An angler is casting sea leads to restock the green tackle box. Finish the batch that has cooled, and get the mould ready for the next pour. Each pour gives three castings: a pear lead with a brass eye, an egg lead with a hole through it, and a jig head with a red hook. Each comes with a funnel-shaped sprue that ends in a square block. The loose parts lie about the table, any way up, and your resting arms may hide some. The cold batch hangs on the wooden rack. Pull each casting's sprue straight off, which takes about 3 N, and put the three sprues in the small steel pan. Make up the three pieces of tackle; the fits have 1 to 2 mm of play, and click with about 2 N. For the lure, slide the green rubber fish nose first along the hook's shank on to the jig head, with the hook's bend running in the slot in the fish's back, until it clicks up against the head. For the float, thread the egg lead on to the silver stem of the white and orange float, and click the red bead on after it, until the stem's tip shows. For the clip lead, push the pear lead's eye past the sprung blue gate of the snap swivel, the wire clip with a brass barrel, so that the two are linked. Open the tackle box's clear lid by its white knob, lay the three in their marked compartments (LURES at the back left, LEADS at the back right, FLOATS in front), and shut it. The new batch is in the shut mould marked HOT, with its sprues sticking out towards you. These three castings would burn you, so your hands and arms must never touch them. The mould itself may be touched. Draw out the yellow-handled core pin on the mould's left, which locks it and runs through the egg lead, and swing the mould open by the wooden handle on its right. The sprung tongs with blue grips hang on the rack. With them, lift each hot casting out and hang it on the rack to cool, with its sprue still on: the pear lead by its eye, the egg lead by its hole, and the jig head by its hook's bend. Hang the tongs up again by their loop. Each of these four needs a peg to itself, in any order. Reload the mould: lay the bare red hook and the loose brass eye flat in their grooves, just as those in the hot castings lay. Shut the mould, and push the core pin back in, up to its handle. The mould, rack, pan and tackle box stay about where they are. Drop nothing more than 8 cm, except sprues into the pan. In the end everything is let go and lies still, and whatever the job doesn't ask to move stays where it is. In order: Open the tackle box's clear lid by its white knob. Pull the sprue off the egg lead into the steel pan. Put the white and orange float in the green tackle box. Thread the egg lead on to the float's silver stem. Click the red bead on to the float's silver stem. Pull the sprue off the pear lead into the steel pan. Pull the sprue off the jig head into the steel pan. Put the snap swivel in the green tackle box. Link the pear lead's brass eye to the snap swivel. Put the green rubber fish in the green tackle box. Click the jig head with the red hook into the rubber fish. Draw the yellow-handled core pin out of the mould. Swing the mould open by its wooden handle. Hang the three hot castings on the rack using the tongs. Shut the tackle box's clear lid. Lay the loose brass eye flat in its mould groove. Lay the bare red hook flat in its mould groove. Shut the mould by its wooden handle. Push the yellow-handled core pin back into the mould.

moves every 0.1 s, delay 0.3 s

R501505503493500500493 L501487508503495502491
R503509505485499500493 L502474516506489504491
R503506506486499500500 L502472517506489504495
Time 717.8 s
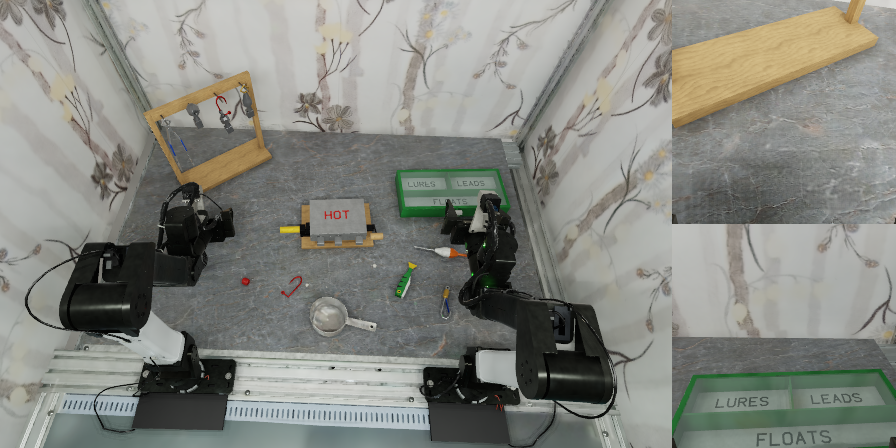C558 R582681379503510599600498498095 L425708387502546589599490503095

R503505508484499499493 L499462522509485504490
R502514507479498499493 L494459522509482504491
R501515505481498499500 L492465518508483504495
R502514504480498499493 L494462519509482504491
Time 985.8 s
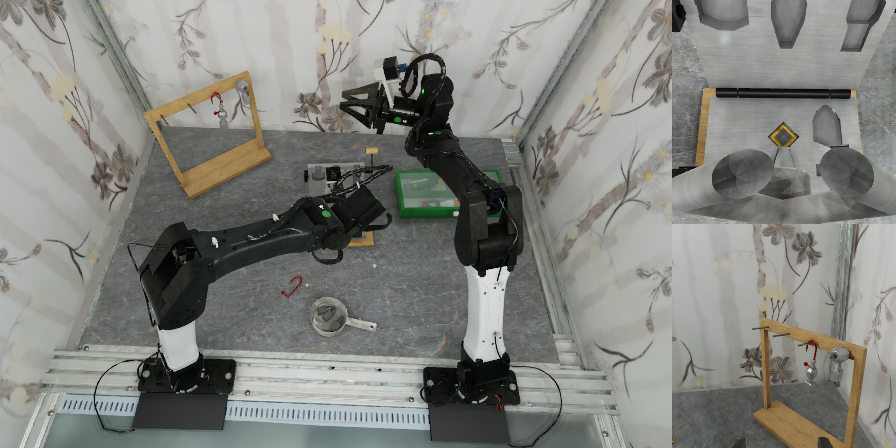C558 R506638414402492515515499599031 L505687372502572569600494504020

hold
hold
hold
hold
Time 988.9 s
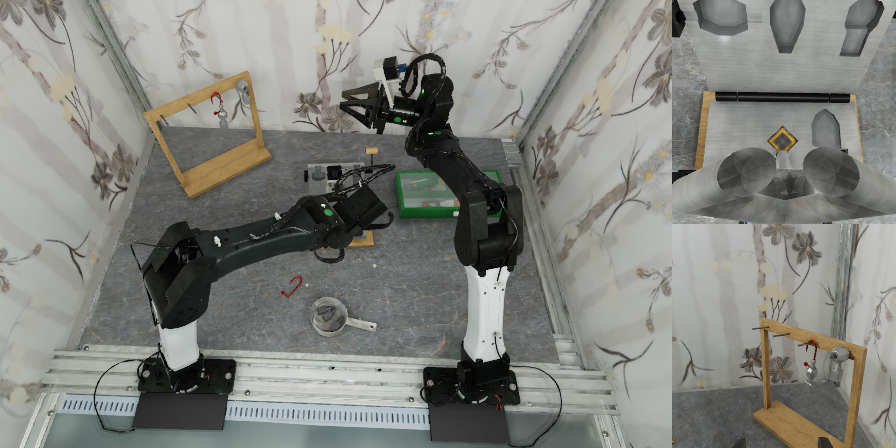C558 R506638414402492515515499599031 L506686372501572569600495504030

L500510504498499502500
L500509504
L501508505
L501508505499499501500
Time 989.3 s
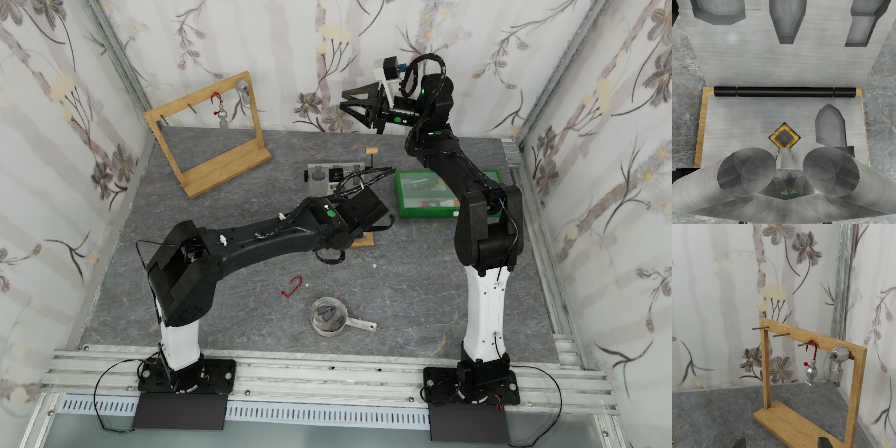C558 R506638414402492515515499599031 L506689372499573568600497505030

L501509505498499501500
L501508505
L502504505
L502501504
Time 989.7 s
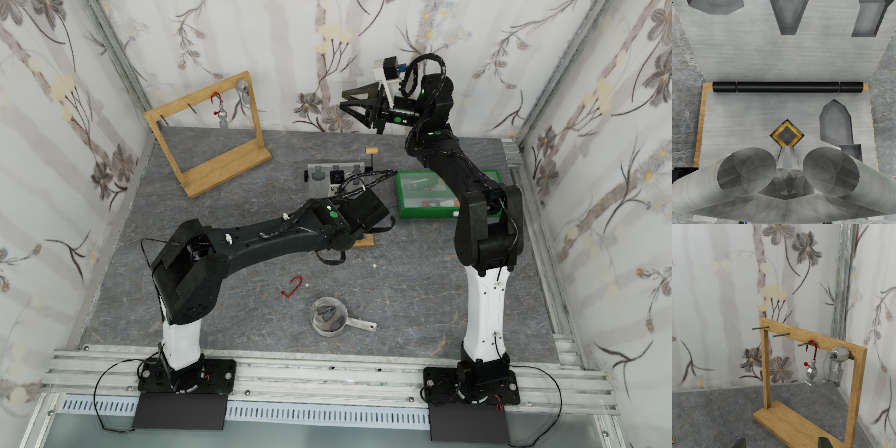C558 R506638414402492515515499599031 L506692373498574567600499505030

L502500504
L502500504
L502500504
L502500503
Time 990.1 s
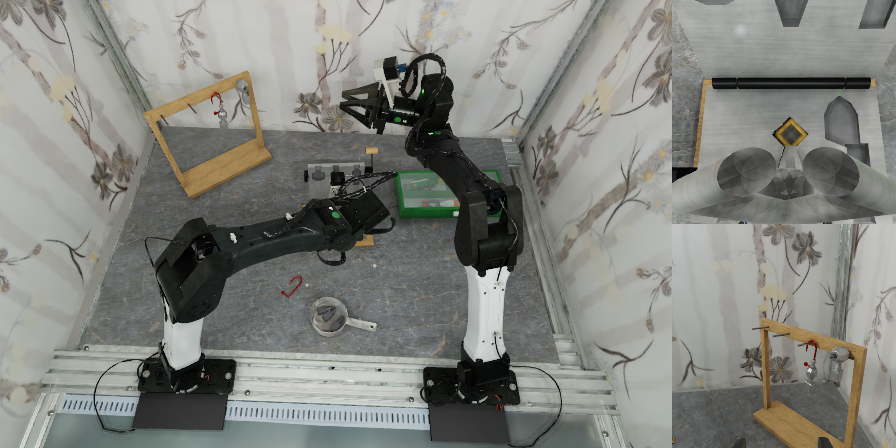C558 R506638414402492515515499599031 L505694373496574567600500505030

L502500501
hold
hold
hold
hold
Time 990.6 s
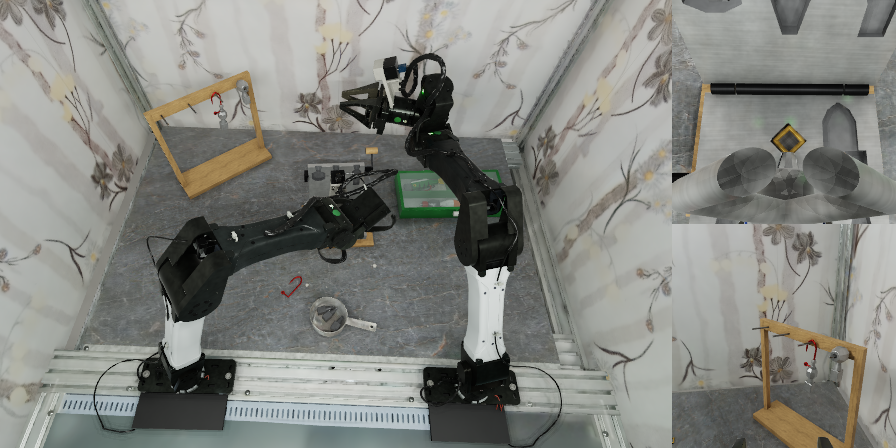C558 R506638414402492515515499599031 L506693374496574567600500506030

L500501499499500500471
L500500499500500500471
L500500499500500501474
L500500499500500501474
L500500499500500501474
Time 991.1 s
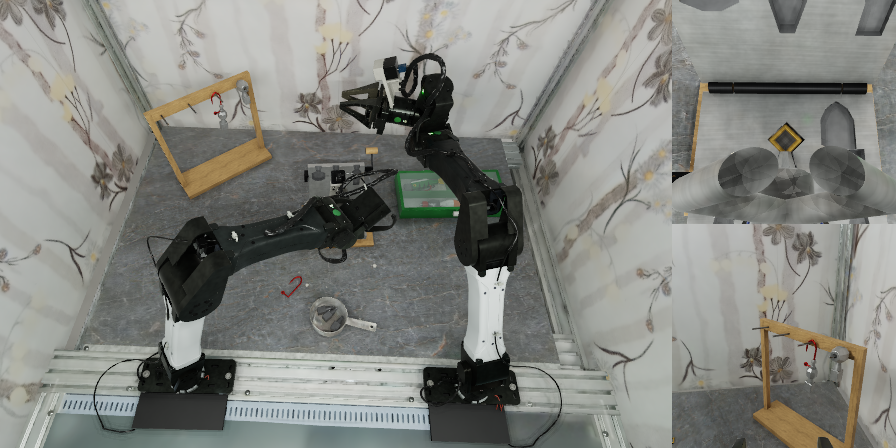C558 R506638414402492515515499599031 L506693374497574567600499506027

hold
hold
hold
hold
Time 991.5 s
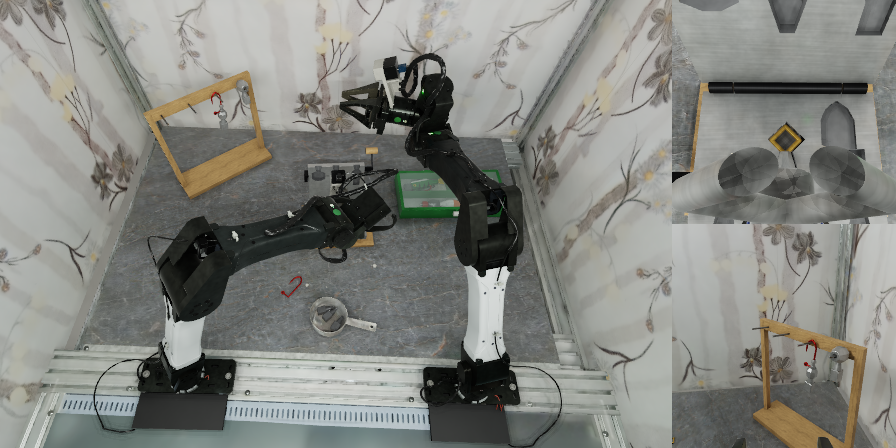C558 R506638414402492515515499599031 L506693374497575566600500506027

L499497500
L499494500
L499487500
L499481499
L498473499
L498466500
L489463500504498500490
L479464499508496502490
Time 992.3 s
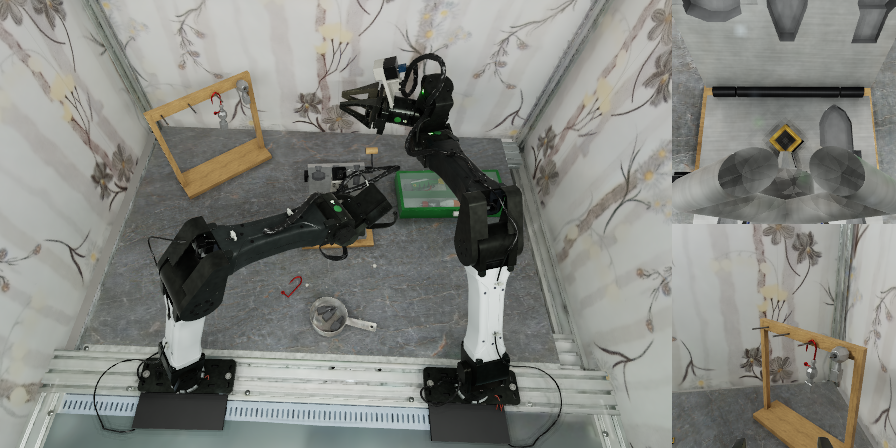C558 R506638414402492515515499599031 L506690374496575566600501506027

L463469497512493504490
L453468498517491505490
L456470500518491504490
L457469506521491503490
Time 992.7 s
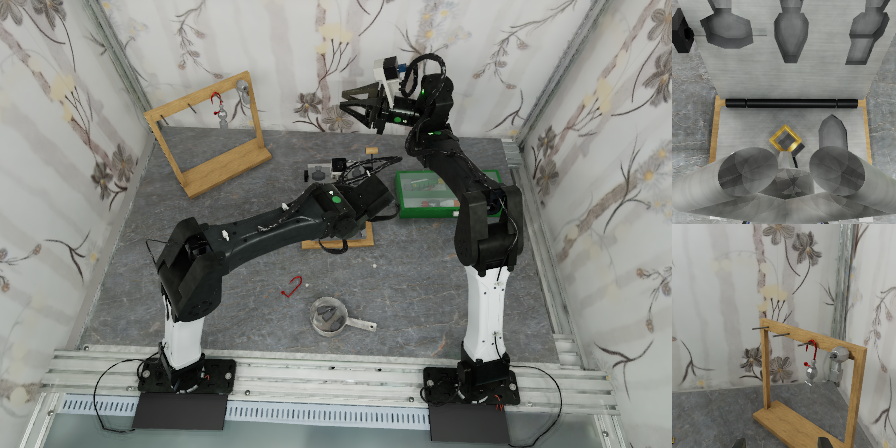C558 R506638414402492515515499599031 L504684374494574567600502507027

L457468510523490503490
L460471510521491502490
L459467512522490502490
L458466512524490503490
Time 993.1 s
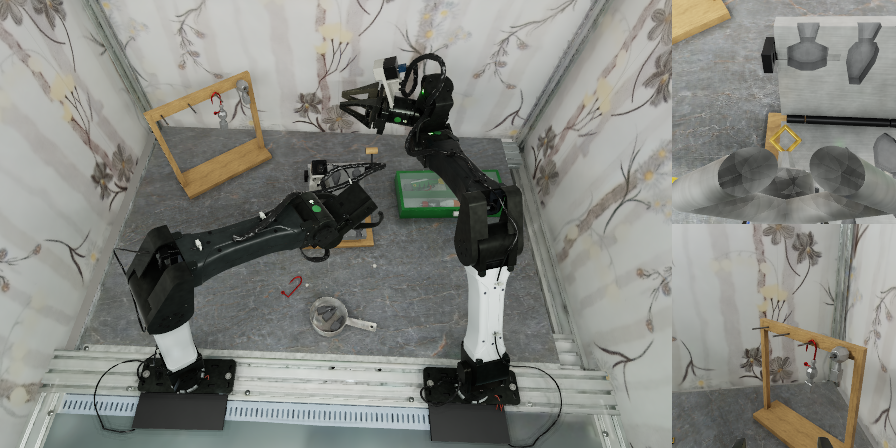C558 R506638414402492515515499599031 L492679372485565575599507513027

L463469511521491503490
L461468512522491503490
L460466513524490503490
L464469510521491503490
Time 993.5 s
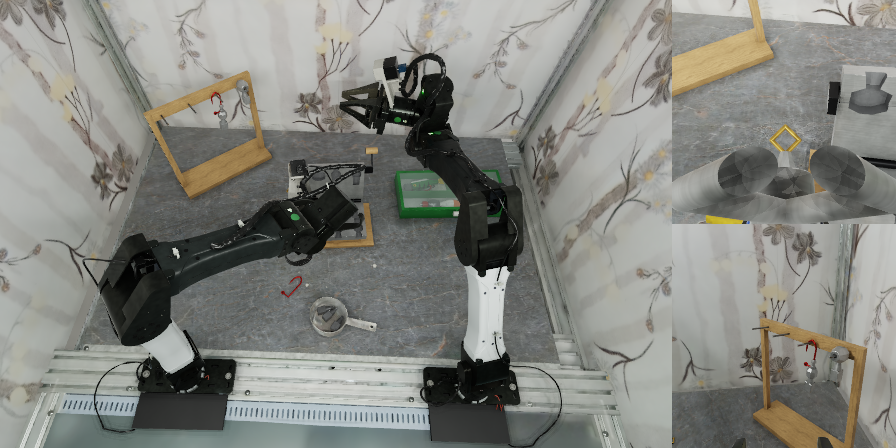C558 R506638414402492515515499599031 L480675375477552582597509522027

L463466512522490503490
L462464514524490503490
L465468511521491502490
L464465513523491502490
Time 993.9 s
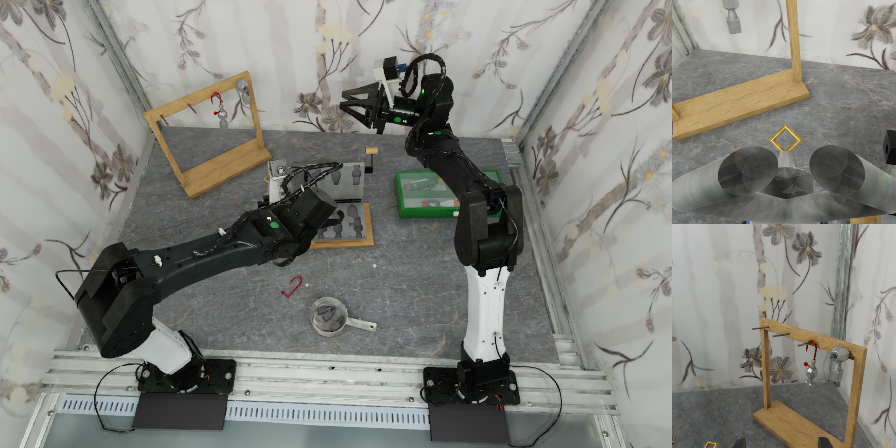C558 R506638414402492515515499599031 L470671378469537587595511529027

L464460515525491502490
L469464511522492501490
L467461513524491501490
L468459515525492501490
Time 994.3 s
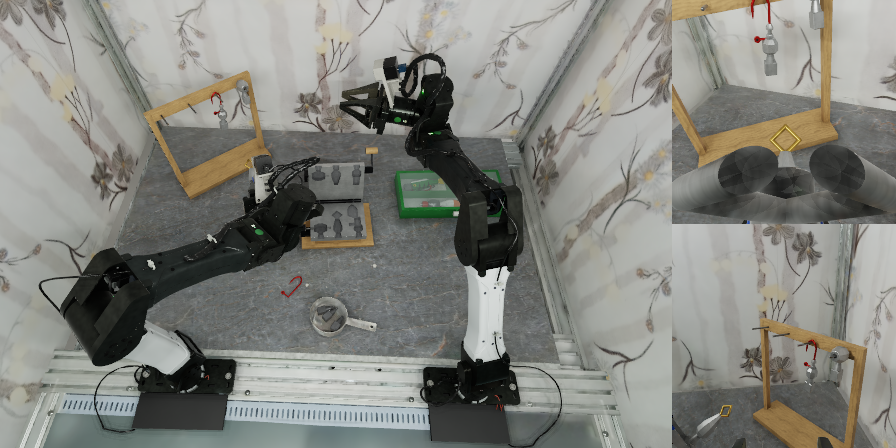C558 R506638414402492515515499599031 L460668383461522589592512537027

L471467513522493501490
L473473512519494501490
L479473511517497500490
L480476510516498500490
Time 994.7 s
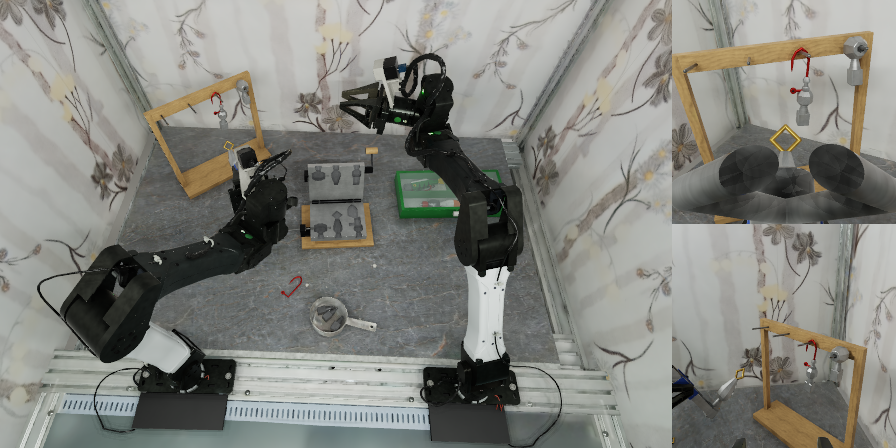C558 R506638414402492515515499599031 L450662389452505588588509547027

L485480508513500500490
L490484507510502499490
L493486507508504499490
L494488508507504499490
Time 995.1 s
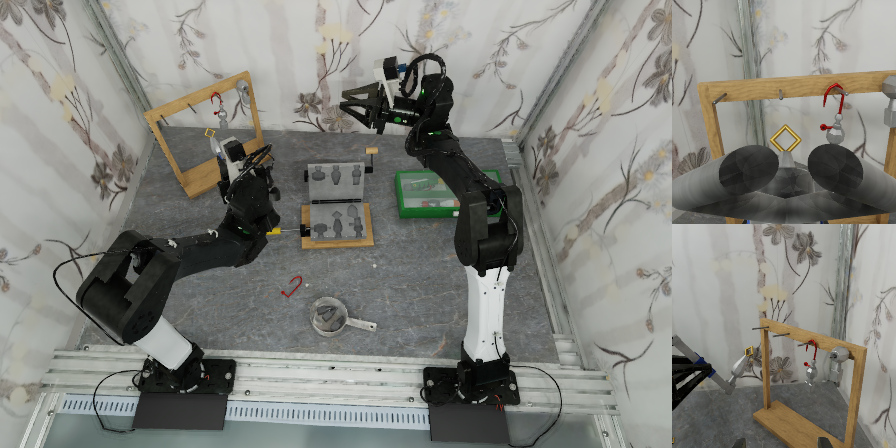C558 R506638414402492515515499599031 L442659393445494584583505555027

L495490509506504499490
L497490509506504499490
L497488509507504499490
L497487509507504498490
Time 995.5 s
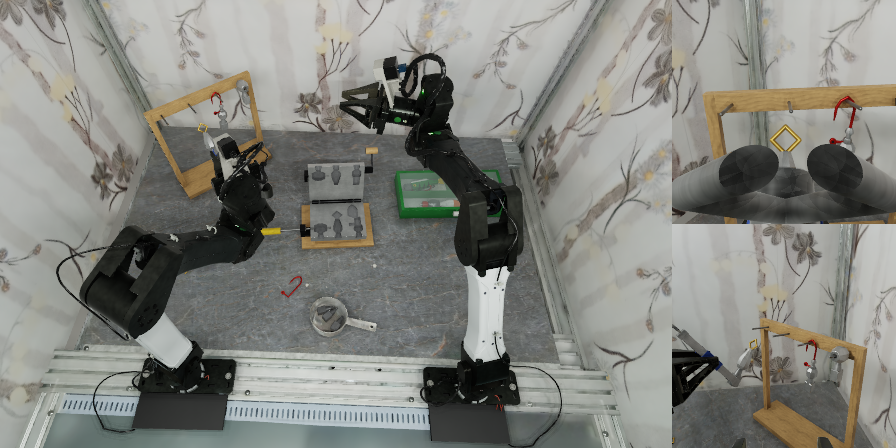C558 R506638414402492515515499599031 L439658395445492583583504556027

L498487507507504498490
L500486504507504498490
L502486503507504498490
L502487502506504498490
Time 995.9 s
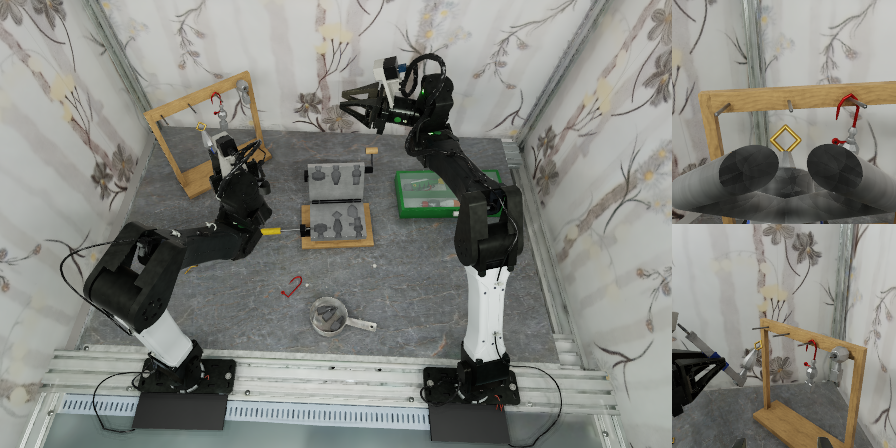C558 R506638414402492515515499599031 L437659397445492583583505556027

L502487502506504498490
L501486502506504498490
L501487501506503498490
L500489500505502498490
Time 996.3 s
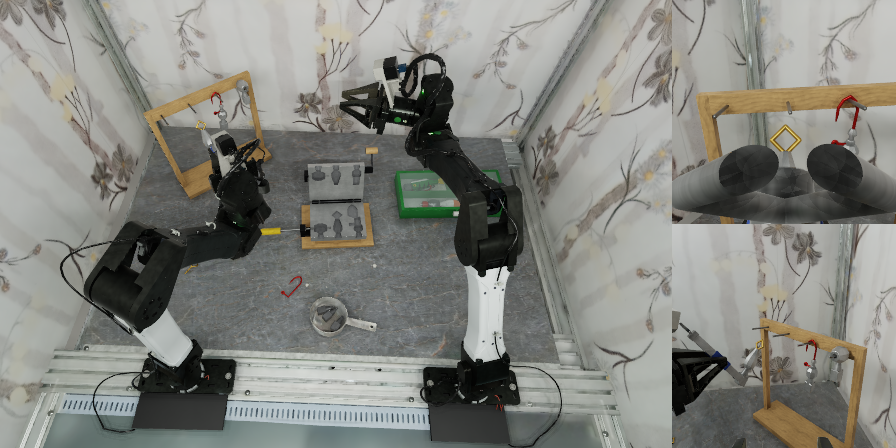C558 R506638414402492515515499599031 L437659398445491583583505555027

L500491499504501498490
L500494499
L499495498
L499497498
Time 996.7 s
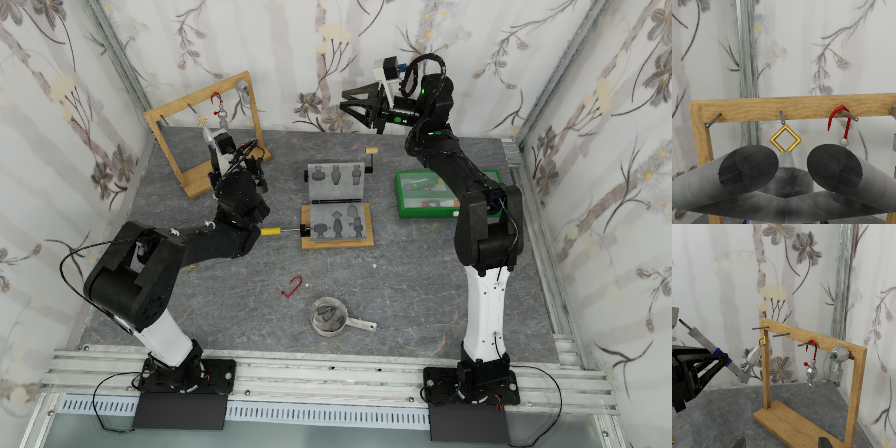C558 R506638414402492515515499599031 L438657399448489585585502553027

L499497498
L499498499
hold
hold
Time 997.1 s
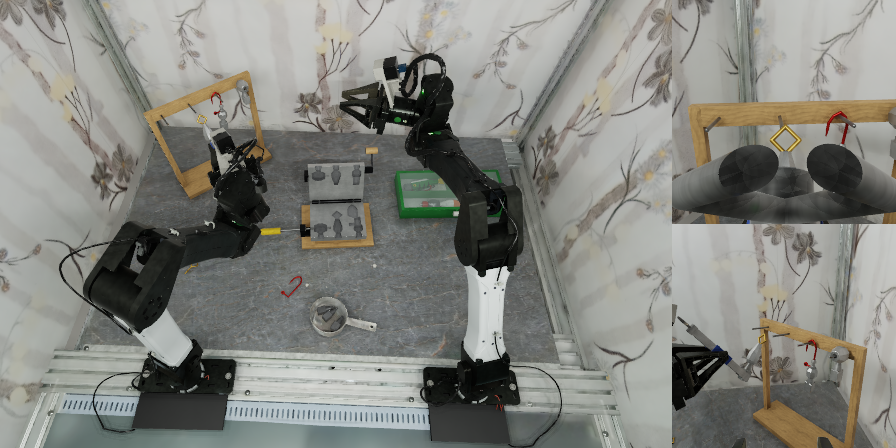C558 R506638414402492515515499599031 L438656399448488585585501553027

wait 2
L497502504499498501490
L495502508
L494504510499497501490
L496508509498498501490
L499513510497498502490
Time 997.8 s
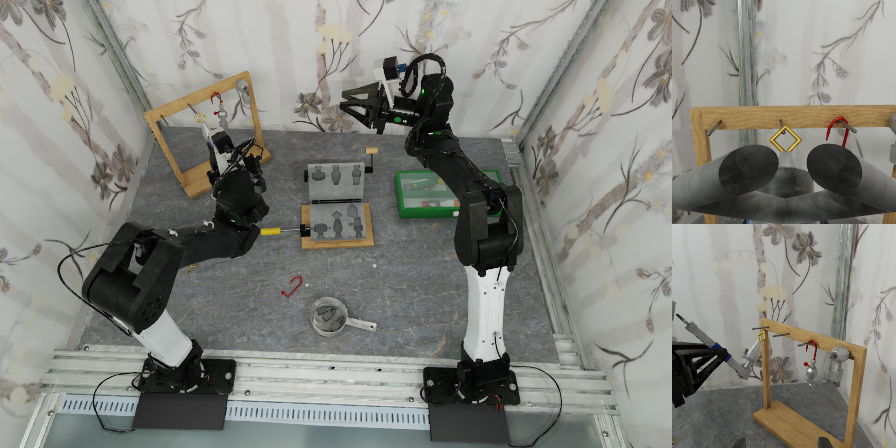C558 R506638414402492515515499599031 L437655399447487584585499553027

L499514510496498502490
L498512511497498502490
L496511511497498501490
L497512509497498501490
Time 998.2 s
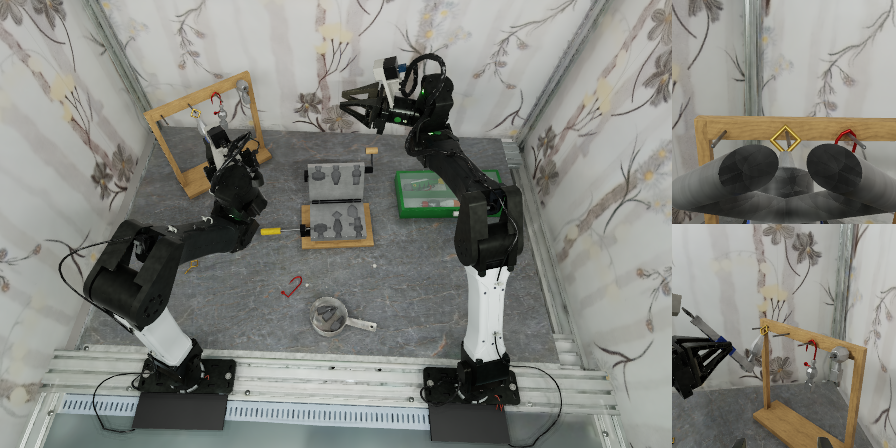C558 R506638414402492515515499599031 L436653401445487583584498555027

L499512507497499502490
L502514505496500502490
L502513505496500502490
L502512504496500502490
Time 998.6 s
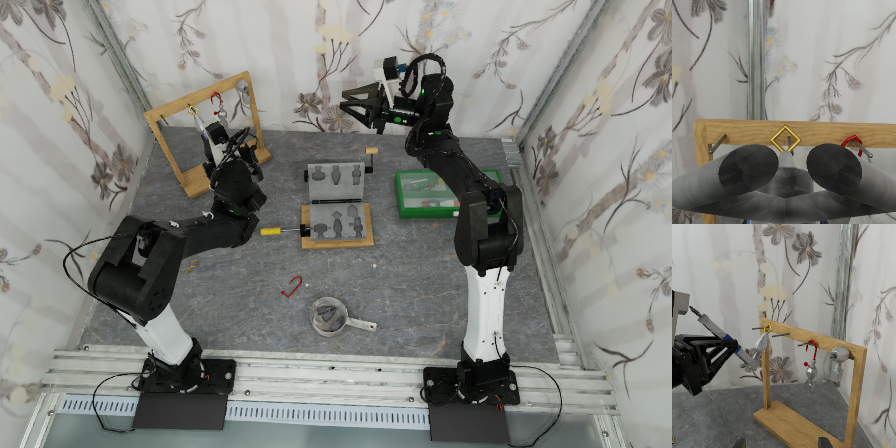C558 R506638414402492515515499599031 L434653403444486581582497557027

L502512504496500502490
L502511504497500502490
L501508502
L501504501
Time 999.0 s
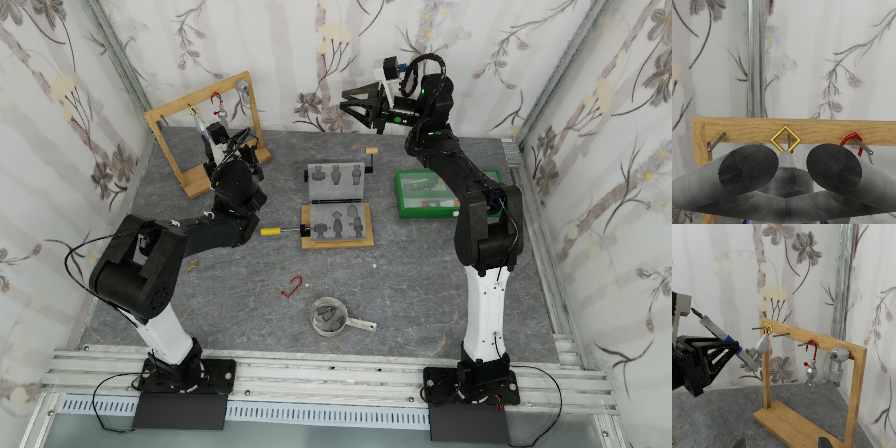C558 R506638414402492515515499599031 L434654403444487582582498557027

hold
hold
hold
hold
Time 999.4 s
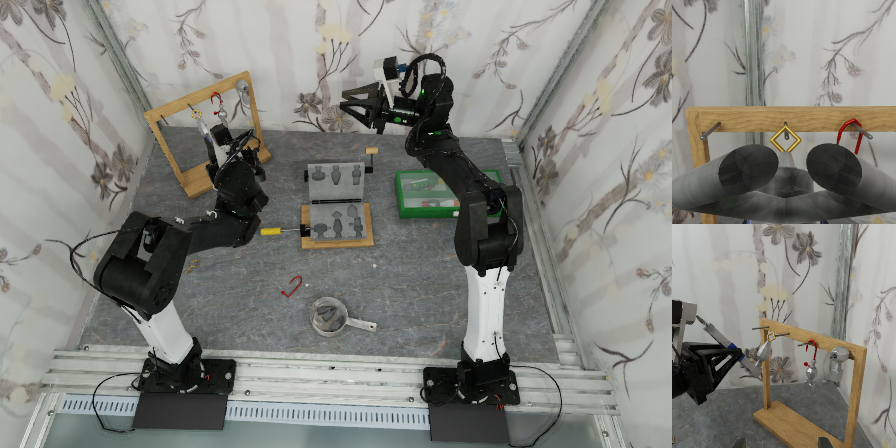C558 R506638414402492515515499599031 L435657404444488582582500557027

hold
hold
hold
hold
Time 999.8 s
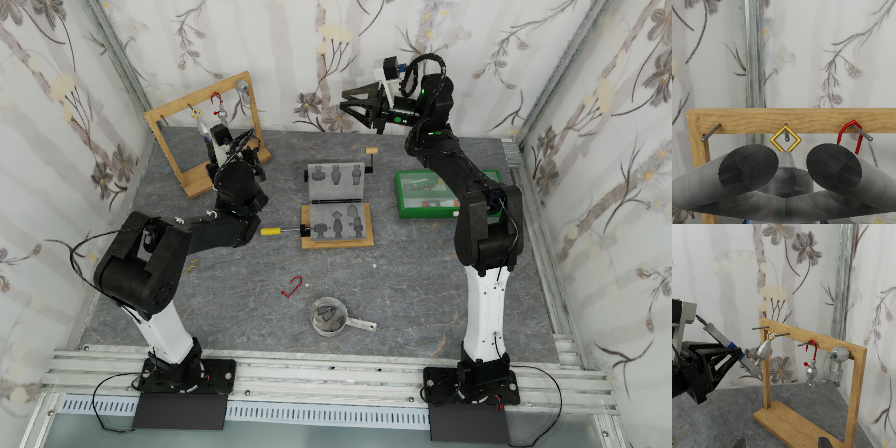C558 R506638414402492515515499599031 L435656404444488582582500557027

L498502505499499500490
L496503508
L495504511499498500490
L495502509
L496501508500498499490
L496500508
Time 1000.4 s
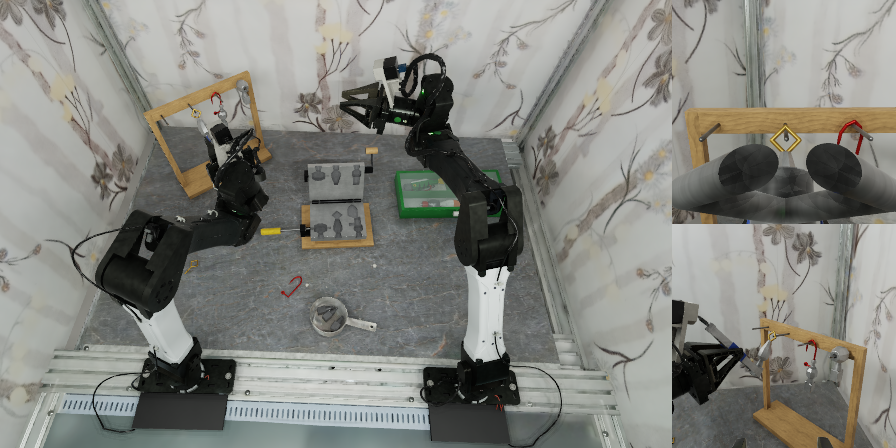C558 R506638414402492515515499599031 L434657405443488581582500557027

L496501509500498500490
L494503510
L495503508
L497500506
